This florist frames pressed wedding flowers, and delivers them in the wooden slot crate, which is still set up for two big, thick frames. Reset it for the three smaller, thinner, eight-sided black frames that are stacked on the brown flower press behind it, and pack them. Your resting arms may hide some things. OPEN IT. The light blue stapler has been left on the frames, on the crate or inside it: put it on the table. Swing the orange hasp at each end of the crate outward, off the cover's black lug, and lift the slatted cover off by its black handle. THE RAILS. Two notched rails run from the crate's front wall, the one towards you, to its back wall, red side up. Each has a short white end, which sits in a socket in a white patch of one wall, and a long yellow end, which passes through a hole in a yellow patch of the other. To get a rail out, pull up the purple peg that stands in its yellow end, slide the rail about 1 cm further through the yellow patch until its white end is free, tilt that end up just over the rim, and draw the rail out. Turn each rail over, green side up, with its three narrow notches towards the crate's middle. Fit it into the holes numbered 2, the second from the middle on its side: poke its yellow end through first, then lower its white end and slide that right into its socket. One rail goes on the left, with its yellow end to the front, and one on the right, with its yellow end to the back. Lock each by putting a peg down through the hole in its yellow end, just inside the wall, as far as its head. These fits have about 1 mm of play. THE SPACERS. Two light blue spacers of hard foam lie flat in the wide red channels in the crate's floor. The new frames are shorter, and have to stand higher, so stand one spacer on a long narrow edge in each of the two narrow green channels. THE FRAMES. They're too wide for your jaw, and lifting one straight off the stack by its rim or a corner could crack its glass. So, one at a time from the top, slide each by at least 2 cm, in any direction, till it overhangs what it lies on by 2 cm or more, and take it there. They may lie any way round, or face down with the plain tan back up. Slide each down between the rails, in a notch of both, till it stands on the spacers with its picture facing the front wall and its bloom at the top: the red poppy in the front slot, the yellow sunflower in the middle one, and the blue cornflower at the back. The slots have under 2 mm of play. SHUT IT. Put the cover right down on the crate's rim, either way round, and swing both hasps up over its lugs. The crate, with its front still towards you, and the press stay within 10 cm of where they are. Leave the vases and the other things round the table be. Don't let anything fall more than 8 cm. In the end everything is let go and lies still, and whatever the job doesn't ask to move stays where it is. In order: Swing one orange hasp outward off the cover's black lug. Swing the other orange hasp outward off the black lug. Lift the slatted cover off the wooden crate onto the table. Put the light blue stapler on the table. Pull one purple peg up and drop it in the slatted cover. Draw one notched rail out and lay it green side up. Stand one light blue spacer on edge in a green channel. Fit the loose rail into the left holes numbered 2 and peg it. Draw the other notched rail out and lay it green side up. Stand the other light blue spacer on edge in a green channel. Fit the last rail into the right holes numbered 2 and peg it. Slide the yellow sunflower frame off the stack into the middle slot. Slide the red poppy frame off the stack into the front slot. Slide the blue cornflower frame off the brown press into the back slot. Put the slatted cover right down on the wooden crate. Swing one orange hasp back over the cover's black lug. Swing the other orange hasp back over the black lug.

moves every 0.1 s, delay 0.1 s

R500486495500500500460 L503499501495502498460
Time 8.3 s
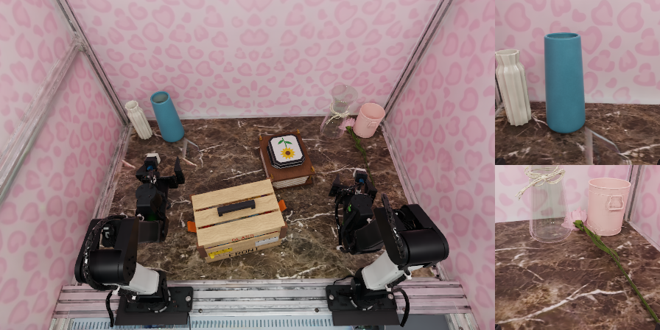C556 R588711376527517595596497473092 L428692385497499600600505503092

R500471491500500500460 L506498503491503496460
R499458487501500500478 L508495504488504494478
R500471490 L507494505491504495500
R498482492493499500500 L509500501487504494500
R495484493490498500500 L511506497482505492500
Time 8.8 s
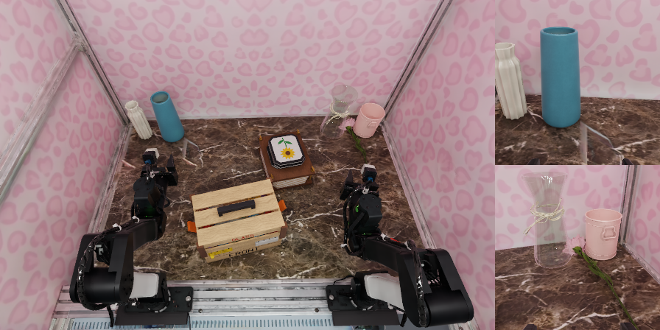C556 R588697373527511596596500473050 L429690386499508600600501501050

R495477492492498500500 L511501496484505492500
R486476495491494502500 L512498489482505490500
R479489499486491503500 L514503482478506489500
R469500501481486505500 L515504471474506488500
R462504501480484507500 L516504463473505487500
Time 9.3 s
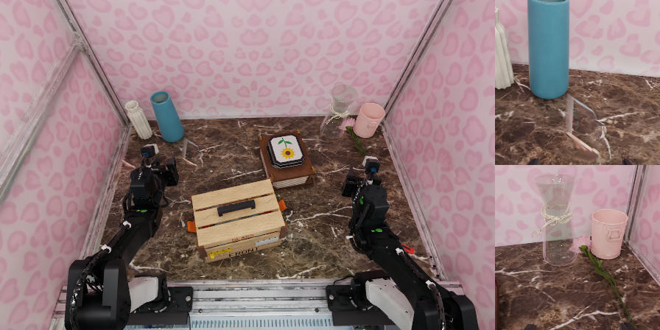C556 R584688371522519596598499478050 L432690382505528596600491498050

R461506498480483508500 L515507455473504487500
R461506495480484508500 L515511450472503488500
R470506494483487507500 L513512457476503490500
R472505492485488507500 L512509456478503491500
R473503490485489507500 L512507454480502491500
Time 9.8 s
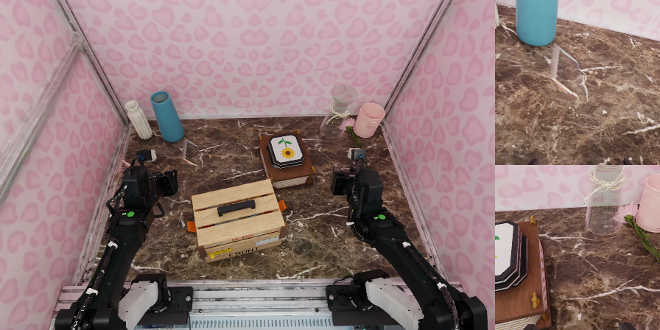C556 R571689370501543590600504497050 L437690365513553584597476500050

R472500490486489507500 L511503451481501491500
R472496488486489508500 L511499449482501491500
R474497486486490508500 L511499449482501491500
R473498484486490508500 L511500447482501491500
R480498487490493506500 L509501460486501493500
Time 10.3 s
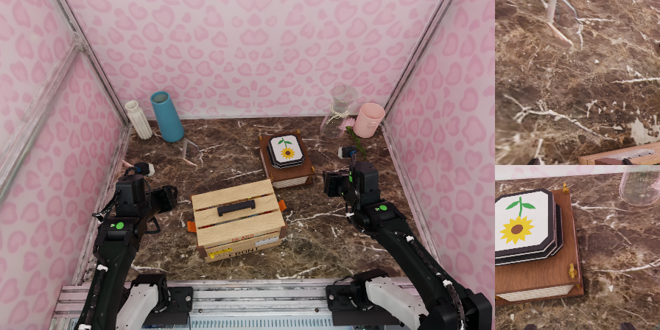C556 R561690366486558580599512508050 L440689347519567572594467505050

R481498486489493506500 L508501459487500494500
R481497484488493506500 L508499457487500494500
R477494482487492507500 L508498451486500493500
R481494485490493506500 L507496462489500494500
R482496483489493506500 L507498460489500494500
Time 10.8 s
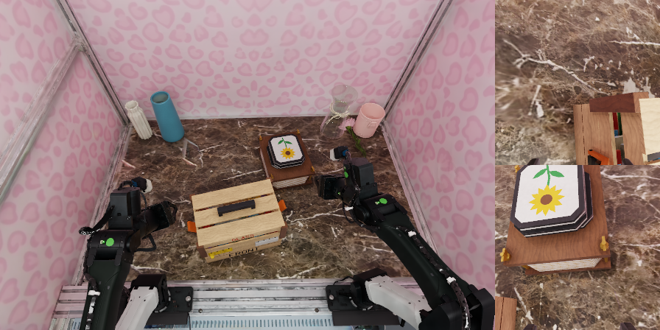C556 R555691361478567571597518513050 L441689334523574564592463510050

R482497480488493506500 L507500456488500494500
R479495477486493506500 L507498450487499494500
R483494482490494505500 L506497461490500495500
R483495478488494506500 L504499474493500496500
R484496475486494506500 L503500485495500497500
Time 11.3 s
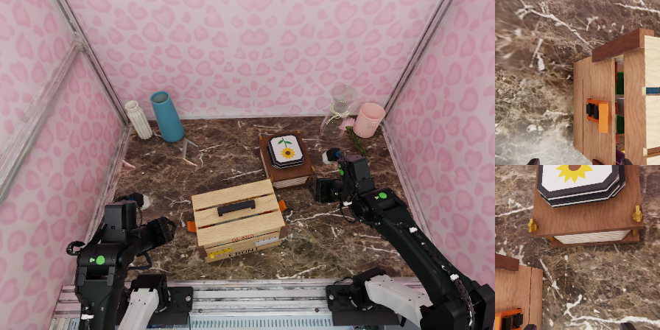C556 R549691354469576557595526517050 L443689319526580553590460516050

R482495473485494506500 L503498491498500498500
R486494480489495505500 L502496495
R489495481490496504500 L502495497
R491495482491497504500 L501495497
R491494483492497504500 L502495497
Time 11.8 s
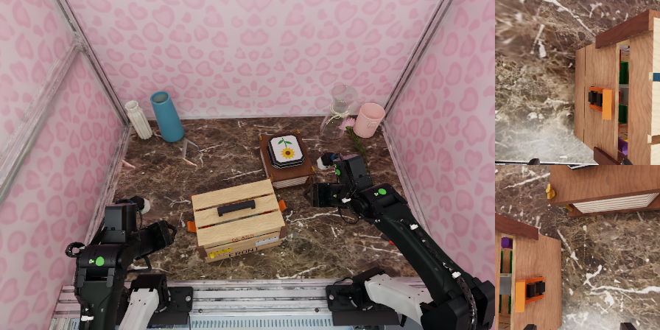C556 R545691347463581545593532518050 L444689318527581552590459517050

R491493485493497504500 L502497498
R492493487494497504500
R492493487494497504500
R492493488495497503500
R491493488495497503500
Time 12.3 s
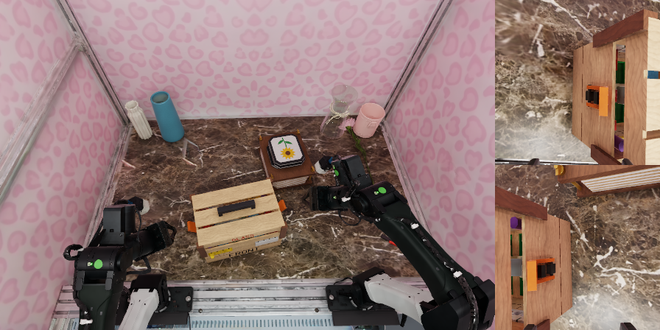C556 R543691342460584536592536517050 L444689317527581552589458518050

R493492491496497503500
R495492494498498503500
R496492496
R497492497
R497492498
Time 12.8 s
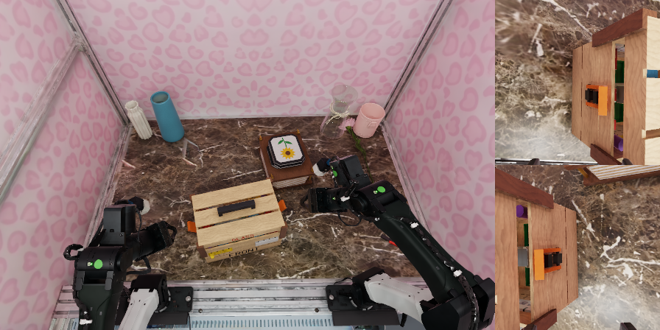C556 R542691340458585533591538517050 L444689317528581552589458517050

R497492498
R497493498
R498495499
R499497499
R499498499
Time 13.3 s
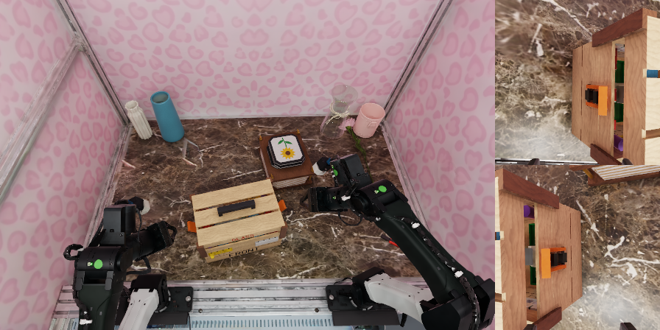C556 R541690339457584533590539517050 L444689317528581552589458517050

hold
hold
hold
hold
hold
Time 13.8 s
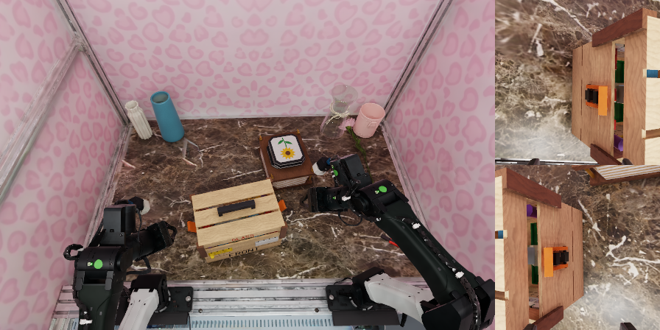C556 R541690339457584533590540518050 L444689317528581552589458517050

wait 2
R492508505 L504509508
R483516510 L509517515
R476523516500499499500 L512526521500498500500
R476531521 L511528526500495500500
R480532521 L508525527501493500500
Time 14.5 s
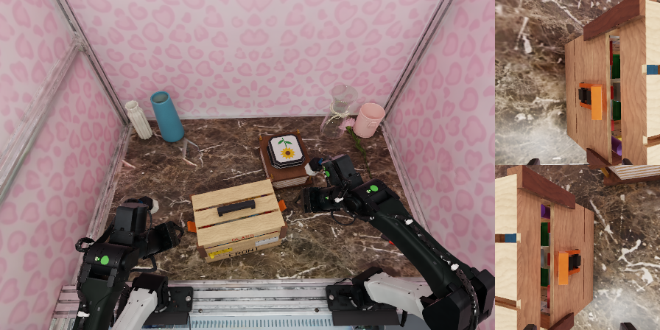C556 R535692340454584530589541521050 L448694319531581549590458513050

R483528518502502499500 L506522526502492501500
R489524514502503500500 L504518519503493501500
R493522510502503500500 L502516514503495501500
R496522508502503499500 L500516511502495501500
R497523506501502498500 L500516509501496501500
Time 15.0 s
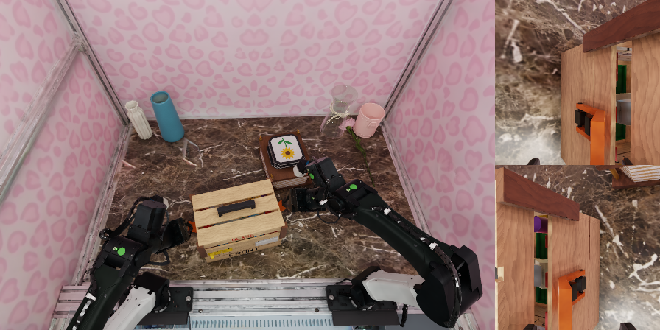C556 R529700344454584530589541520050 L452702324530581551589457516050

R505521507501502498500 L494514505501497501500
R514519509501502498500 L486511503501497501500
R519518509501502498500 L481511500
R521517510 L481512498
R520518507 L483516494499503502500
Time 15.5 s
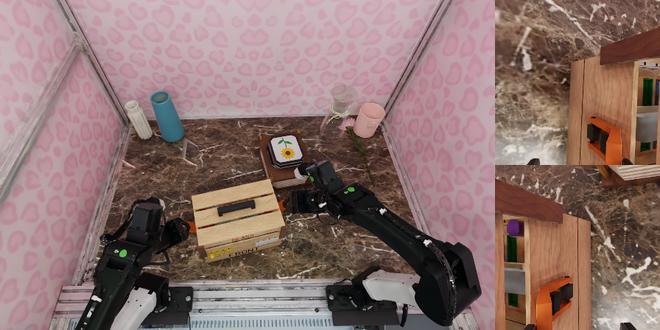C556 R531705345455584531589541518050 L448705326528579554587456520050

R520519506 L485519492498504503500
R519521504501499497500 L487521491497505503500
R517522503501499497500 L489522490497505502500
R513497501501498497500 L494497491496505502500
R509472500501498498500 L500471491497506501500
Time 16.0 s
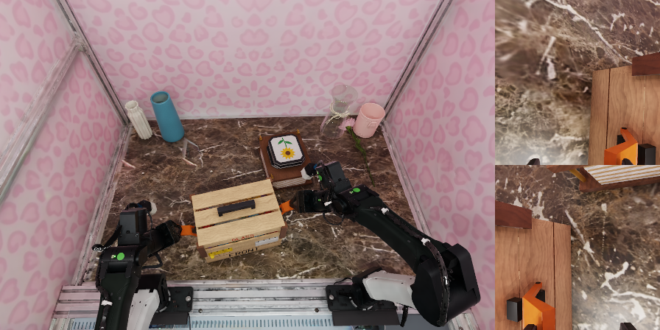C556 R537709347455583532589541518050 L441709326525579556588457522050

R507458499501495497500 L505455495498509502500
R506454498503493496500 L508453498499511503500
R508474493502487493500 L512472498497516504500
R510493488500483490500 L515485498497520505500
R510504488501479488500 L516492501498523507500
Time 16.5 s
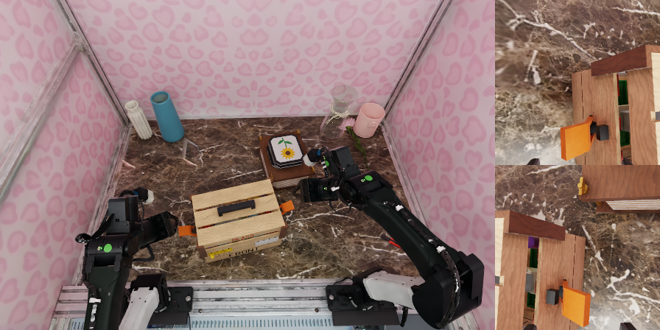C556 R537692349454582534588537529050 L444692327530579553592461508050

R509506490502477488500 L518491503501525507500
R508506492503475489500 L519489506503527507500
R507505494504474490500 L519489506504526507500
R507504494504473490500 L520489507505527506500
R506503493504473491500 L522489507505527506500
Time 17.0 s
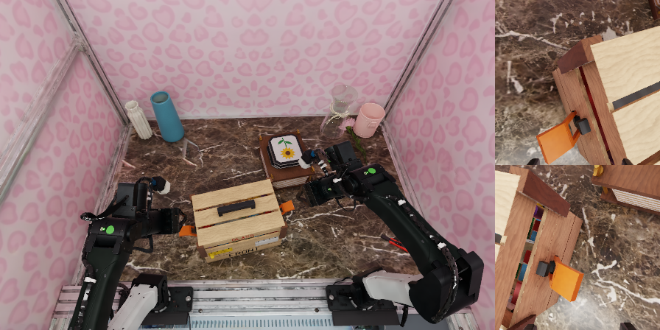C556 R540691346456586527582525552050 L450688329537581546593468481050

R506503493504473492500 L522489507506527506500
R506504492504473493500 L524489507507527506500
R506504492504472493500 L524490507507527505500
R506504492504472494500 L524490508508527504500
R505503492504472495500 L525490509508527504500
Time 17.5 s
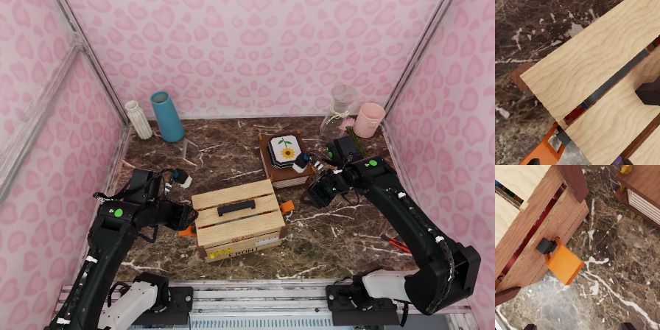C556 R542690345456588521563513577050 L458685331544582536583477450050

R505503492504472495500 L527489508509527504500
R505503491504472496500 L529489507509528503500
R505503491503472496500 L529489506510527502500
R505502491503472497500 L529490506510527502500
R505502491503472498500 L530492505509527502500
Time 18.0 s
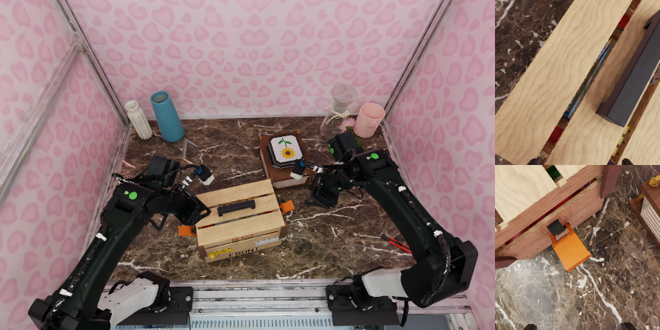C556 R544689344456588515536502593050 L468683334550582527563487424050

R505503490502473499500 L529493505509526501500
R504503490501475499500 L526494504508523501500
R503504491500479500500 L522494502507520500500
R502504492499485500500 L516495502505514500500
R502505493497491500500 L514496501504512499500
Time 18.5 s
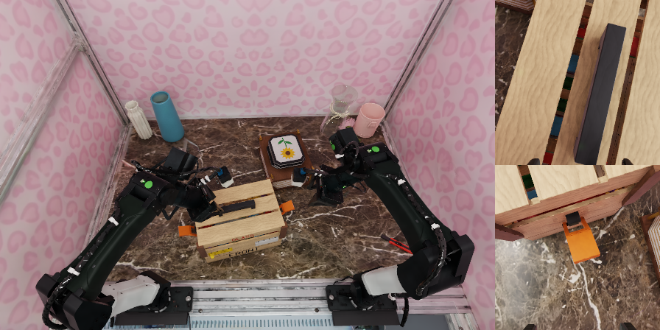C556 R545688344454589508508495600050 L477681335553582519540496408050

R502505494496495500500 L513497501503510499500
R502505495496497501500 L513497501503511499500
R501505495495498501500 L514496501503510499500
R501505496495499501500 L513496501503510499500
R501505496495499500500 L514496501503510499500
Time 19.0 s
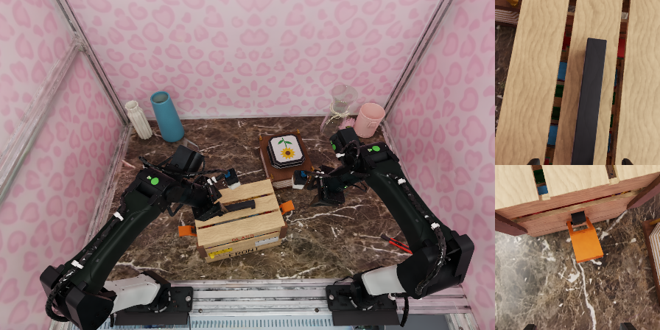C556 R545688343454588507503494600050 L481681335554582516530499404050

R501503497497499500500 L511497502502508499500
R501502498 L508498501501506498500
L506498501501504498500
L505498501500503498500
L504498501500503498500
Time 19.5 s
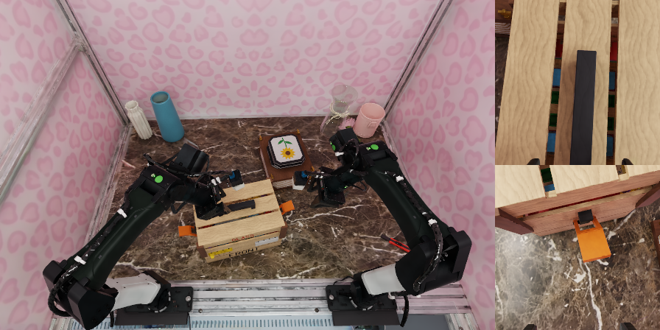C556 R545689343453588503502497600050 L483680336555582515524502403050

L504499500500503498500
L503499501
L502499501
hold
hold
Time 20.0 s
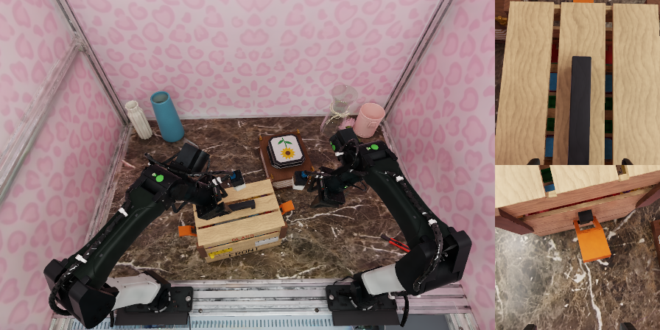C556 R545689343453588503502497600050 L484680335557581513521501402050

hold
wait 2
L504508501
L508514502
L509519503
L506520501
